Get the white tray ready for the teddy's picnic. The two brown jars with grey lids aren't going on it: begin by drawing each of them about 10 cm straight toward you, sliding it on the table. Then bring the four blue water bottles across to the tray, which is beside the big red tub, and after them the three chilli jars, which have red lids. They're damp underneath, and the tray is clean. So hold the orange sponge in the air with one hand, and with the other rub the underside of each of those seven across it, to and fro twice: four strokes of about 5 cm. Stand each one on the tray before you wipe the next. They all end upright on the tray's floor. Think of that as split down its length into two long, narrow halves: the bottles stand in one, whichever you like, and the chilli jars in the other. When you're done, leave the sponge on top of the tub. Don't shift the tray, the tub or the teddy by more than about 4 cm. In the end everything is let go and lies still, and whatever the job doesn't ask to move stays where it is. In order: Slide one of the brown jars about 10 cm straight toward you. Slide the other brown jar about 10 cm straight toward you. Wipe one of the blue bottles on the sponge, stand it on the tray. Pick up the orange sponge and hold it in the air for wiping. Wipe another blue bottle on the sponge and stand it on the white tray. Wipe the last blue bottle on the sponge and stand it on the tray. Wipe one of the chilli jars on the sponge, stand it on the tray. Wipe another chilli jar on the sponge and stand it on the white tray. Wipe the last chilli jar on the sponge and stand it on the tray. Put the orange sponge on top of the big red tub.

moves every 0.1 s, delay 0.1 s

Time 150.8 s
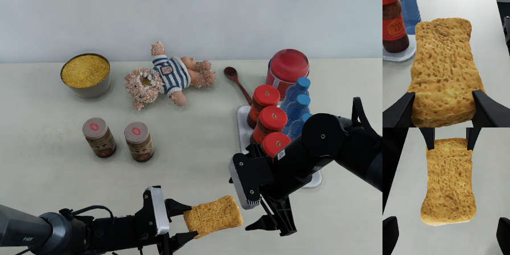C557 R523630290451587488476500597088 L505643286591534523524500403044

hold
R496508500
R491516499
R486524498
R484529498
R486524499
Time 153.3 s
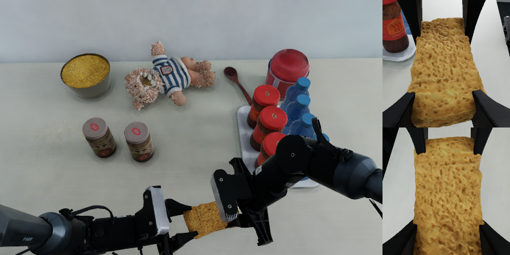C557 R517642289451587489476499597044 L505643286591534523524500403044

L500501500500500500540
L500500500500500500537
L500500500500500500518
hold
hold
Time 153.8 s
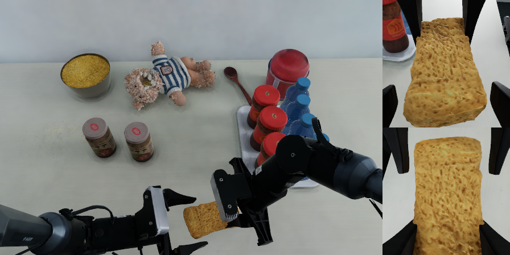C557 R517642289451587489476499597044 L505643286591534523524500403088

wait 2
R503491507500503498490 L497498500
R506482513500505497490 L494496501
R513477534501516492490 L491493502
R520476553502525487490 L488492502
R526479570503535486490 L489494501
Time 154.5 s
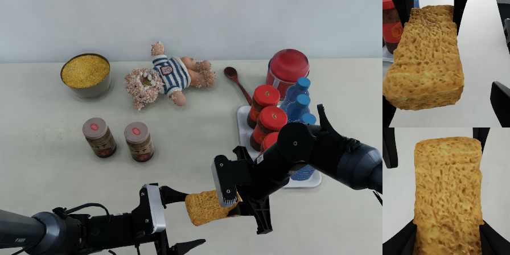C557 R518637295455589492485501599045 L503641288591533524525501403088

R529483584505543486490 L491497497
R532487586506545489490 L494500496
R533489584507545492490 L496501498
R535491584509544495490 L497502498
R537492584510544498490 L498502498
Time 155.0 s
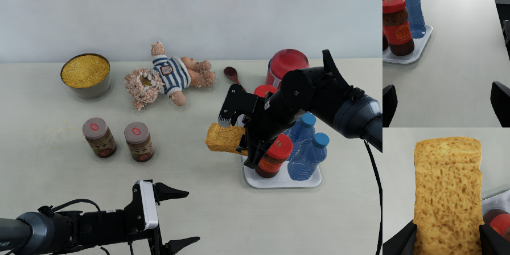C557 R529629328474594521541491591045 L501639288592533523524501403089

R539493586513543501490 L498502498
R541494586514543503490 L498502498
R543496584515543505490 L498502498
R545498583516543507490 L499502499
R548501577516542509490
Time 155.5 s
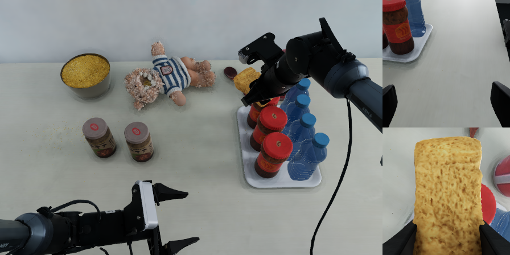C557 R544627362493589545586482548045 L501639287591534523524500403089

R550504572516542510490
R551508562515540511490
R551510554514539512490
R543513541512532511490
R535515531511525509490
